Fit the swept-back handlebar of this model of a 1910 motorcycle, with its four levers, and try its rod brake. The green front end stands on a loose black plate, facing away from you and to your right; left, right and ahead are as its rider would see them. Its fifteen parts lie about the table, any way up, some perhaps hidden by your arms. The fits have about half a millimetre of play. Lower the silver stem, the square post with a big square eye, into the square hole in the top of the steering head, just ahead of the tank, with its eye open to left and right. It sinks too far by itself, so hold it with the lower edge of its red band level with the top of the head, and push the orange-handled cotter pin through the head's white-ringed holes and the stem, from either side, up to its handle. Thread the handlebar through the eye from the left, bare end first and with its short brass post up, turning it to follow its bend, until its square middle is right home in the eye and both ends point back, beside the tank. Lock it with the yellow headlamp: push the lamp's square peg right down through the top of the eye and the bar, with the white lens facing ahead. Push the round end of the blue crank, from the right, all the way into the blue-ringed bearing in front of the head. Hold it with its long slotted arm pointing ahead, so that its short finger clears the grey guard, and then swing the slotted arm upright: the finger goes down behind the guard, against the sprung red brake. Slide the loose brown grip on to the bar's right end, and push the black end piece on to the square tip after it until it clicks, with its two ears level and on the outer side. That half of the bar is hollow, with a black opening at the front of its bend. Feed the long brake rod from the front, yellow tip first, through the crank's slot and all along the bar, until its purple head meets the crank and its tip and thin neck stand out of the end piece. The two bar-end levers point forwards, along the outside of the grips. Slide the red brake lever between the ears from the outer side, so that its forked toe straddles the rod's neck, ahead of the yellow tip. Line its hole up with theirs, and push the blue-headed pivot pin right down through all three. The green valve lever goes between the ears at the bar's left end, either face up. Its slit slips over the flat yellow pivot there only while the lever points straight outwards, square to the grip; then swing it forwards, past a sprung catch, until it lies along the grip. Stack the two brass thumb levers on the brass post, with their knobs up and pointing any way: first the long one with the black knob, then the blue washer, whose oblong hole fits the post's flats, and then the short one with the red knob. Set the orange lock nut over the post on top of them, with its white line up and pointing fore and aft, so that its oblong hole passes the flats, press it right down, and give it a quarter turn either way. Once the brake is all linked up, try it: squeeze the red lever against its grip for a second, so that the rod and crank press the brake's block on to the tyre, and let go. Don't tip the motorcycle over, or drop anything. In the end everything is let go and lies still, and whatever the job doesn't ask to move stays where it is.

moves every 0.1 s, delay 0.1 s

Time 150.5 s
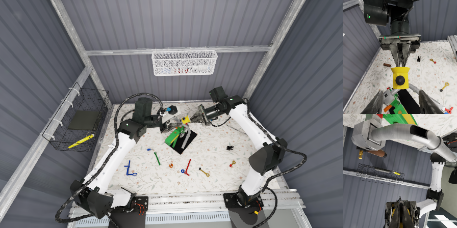C551 R521649358410542486524522406006 L508638350589532531523526406049

R500495499
R499501501
R499504503
R500504503
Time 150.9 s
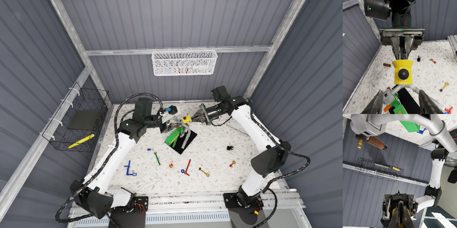C551 R521646357409539487524524406006 L508638350589533531523526406049

R500504503
R499504503
R499504503
R500504502
R500503502
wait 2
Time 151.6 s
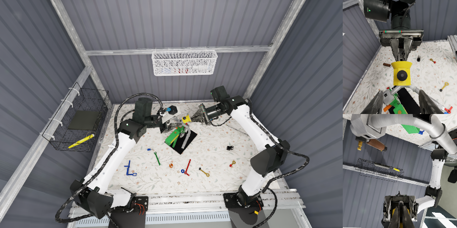C551 R520648358409540486525523406006 L508638349589533531523526406049

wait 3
L505502503500499500500
L510503506500498501500
L515504507
L516504509
L512500510
L510496510501498498500
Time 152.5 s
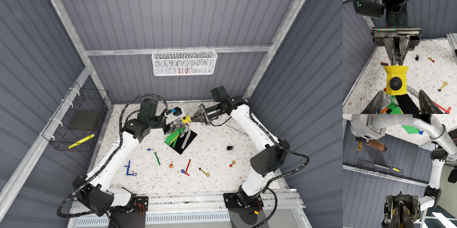C551 R520648358409540486525523406006 L513642349588536530522525406049

L508495510502498498500
L509495509502498498500
L509494508502499498500
L509493508503499497500
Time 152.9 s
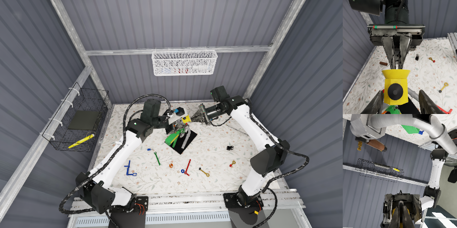C551 R520647358409540486525523406006 L515644350588537530522524405049

L508492508503499497500
L508491508503499497500
L506491507503499497500
L504491506502498497500
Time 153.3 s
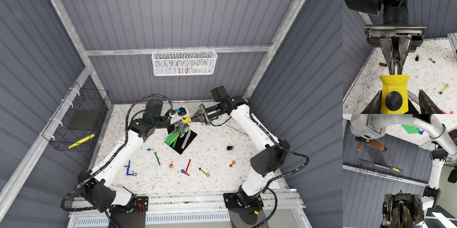C551 R520647358409540486525523406006 L517644351588537529521524405049

L503490506503498497500
L502490506503498498500
L502490505503499498500
L502491505502499498500
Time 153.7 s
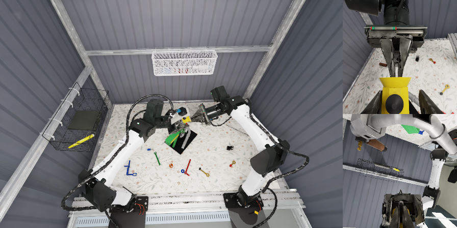C551 R520647358409540486525523406006 L517644351588537530522524405049

L502491505502499498500
L501492504502499498500
L501494502
L500496501
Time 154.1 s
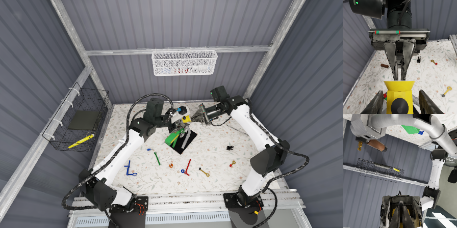C551 R520647358409540486525523406006 L518643352588535531523525406049

L500498500
hold
hold
hold
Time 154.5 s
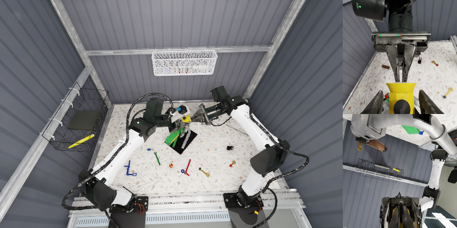C551 R520648358409540486525523406006 L518642353589534531523526406049

L500501499500500500460
L500501499500500500460
L500501499500500500470
L500500499500501500473
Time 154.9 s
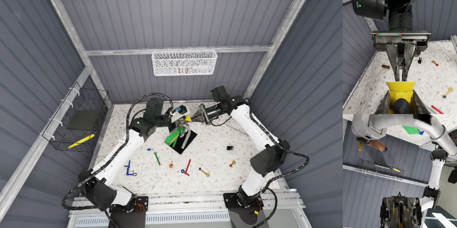C551 R521647358409540486524523406006 L518642353588534532524526406028

L500500499500500500474
L500500499500500500474
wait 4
R500500499500500500528
R500500499500500500528
R500500499500500500520
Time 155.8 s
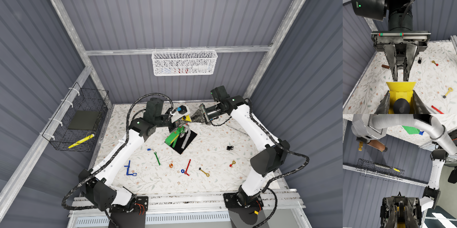C551 R521647358409540486524524406031 L518642352589534531523526406028

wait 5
R506498498
R513496496500498500500
R519493498
R522490500
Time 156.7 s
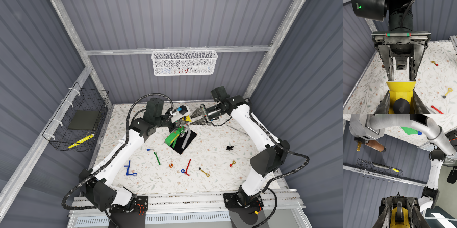C551 R522647357410541486526524407032 L518642352589534531523526406028

R522491503 L494492500498500501490
R519494501497500501500 L488483501495499502490
R515494500496500502500 L485475508493494503490
R513493500497500503500 L485474515491490503490
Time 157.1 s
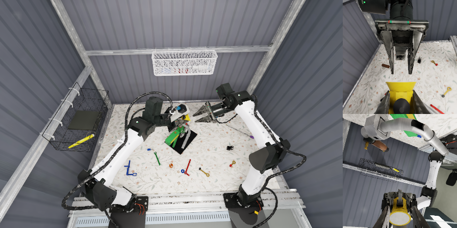C551 R528645359410543487525525407032 L515636353588534534526526407028

R509493500498499503500 L491497519485486506490
R505496500497499503500 L494519523480482508490
R502497499497499503500 L495532525477480510490
R502497499497499503500 L495533525477478510490
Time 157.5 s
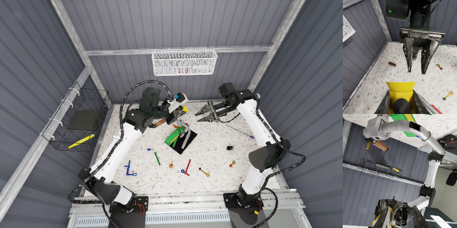C551 R530644359410542487525525407032 L513633359581541542539517409028

R502497500497500503500 L496529522480477509490
R502497500498500503500 L495526520482477509490
R501497501498500502500 L493526518483477509490
R501498501 L493526519484476509490
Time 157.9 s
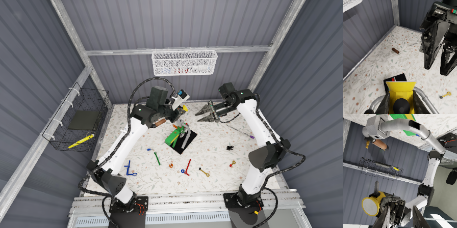C551 R530643359410541487525525406032 L513639365568554550556506417028

L494526517486478509490
L495523516488480508490
L497523513491484506490
L498523510493487505490
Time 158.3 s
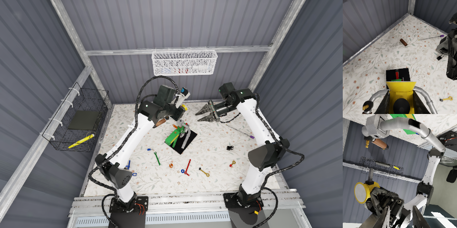C551 R530643359409540486525524406032 L513644370554563556571502429028

L498524506495492504490
L499525504496495504490
L499526503496497504490
L500515503499498502490
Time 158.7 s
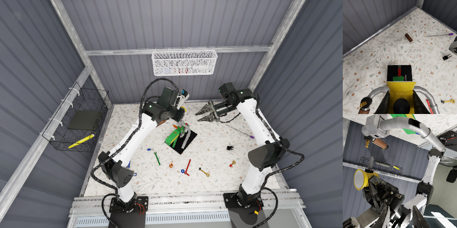C551 R530643359409540486525524406032 L512651371548568556575501434028

L501509502
L501507501500500501490
L500506499
L500502498
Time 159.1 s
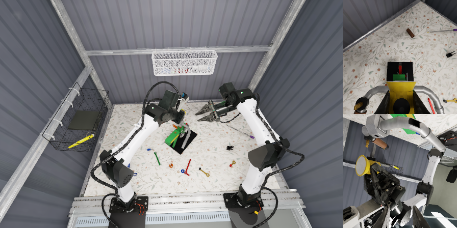C551 R530643359409540486525524406032 L512655371547569555575501434028

L500502498
L500498498
L500494499
L500494499
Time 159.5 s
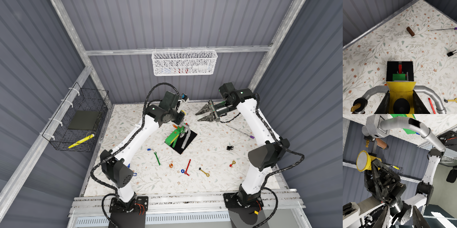C551 R530643359409540486525524406032 L512656371547569555575501434028

L500495498
L500497499
hold
hold
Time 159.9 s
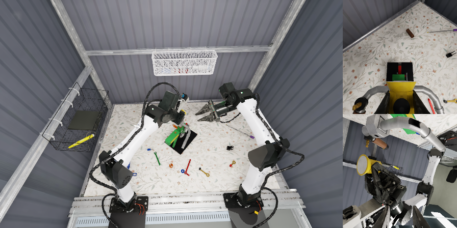C551 R530643359409540486525524406032 L513655371547568555575501434028

hold
L500501501
L500502501
L499504502
L499506502
L499507502
L499508501
L500506501
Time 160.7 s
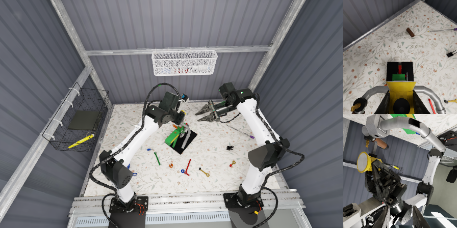C551 R530643359409540486525524406032 L513657371547569555575501434028

L500505501
L500503501
L499503501
L499504500
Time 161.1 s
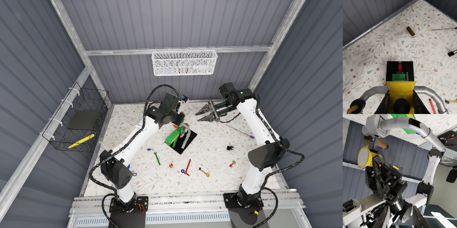C551 R530643359409540486525524406032 L513659371547569555575501434028

L499505500501500500490
L499503500
L499502501
hold
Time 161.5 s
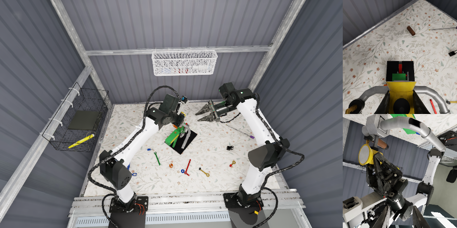C551 R530643359409540486525524406032 L512660371547569555576501435028

hold
L499502501
L499504502
L500506501
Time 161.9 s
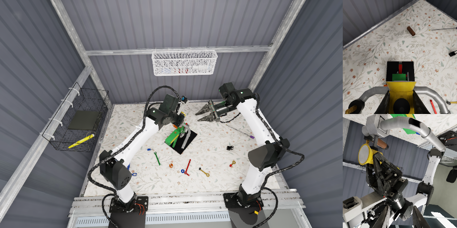C551 R530643359409540486525524406032 L512660371547568556576501435028

L500508501
L501510501
L501508501
L501506501
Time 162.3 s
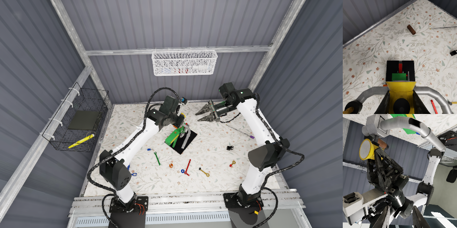C551 R530643359409540486525524406032 L512663371546569555576501435028

L500506501
L500505500
L500503500
L500503500
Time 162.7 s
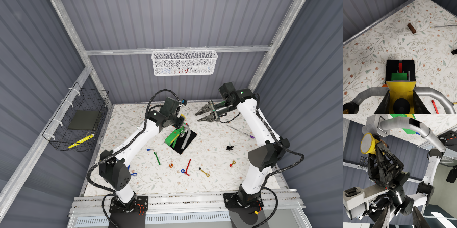C551 R530643359409540486525524406032 L512665371547569555576501435028

L500504500
L500503500
hold
L500502500
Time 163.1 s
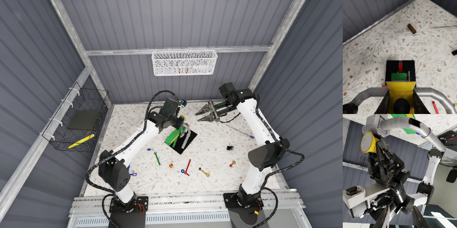C551 R530643359409540486525524406032 L512666371547568556576502435028

L500502500
hold
hold
L500502499
L500502499
L500502500
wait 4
L500501500498500500528
L500500500498500500528
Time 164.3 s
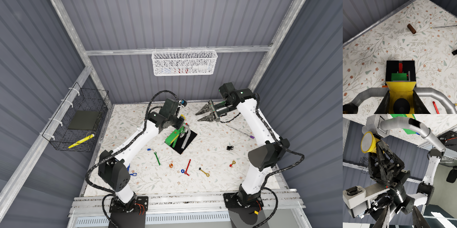C551 R530643359409540486525524406032 L512666371547568556575502434030

L500500500498500500524
hold
L491495490497499501500
L482490481494498502500
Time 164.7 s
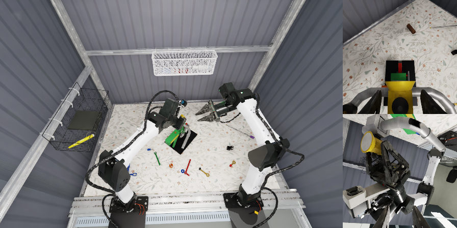C551 R530643359409540486525524406032 L512666371547569555575501434054

L470492474491496504500
L462493470489493504500
L469494476491494503500
L469504476489492504500
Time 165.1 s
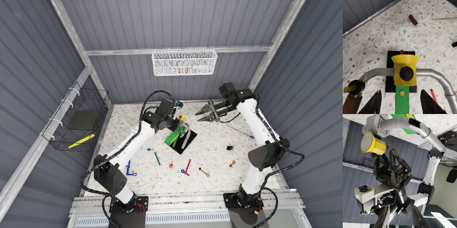C551 R530643359409540486525524406032 L504664364543574552577500437054

L467514475486491506500
L464518475485490507500
L459519473485489508500
L456519472486489509500
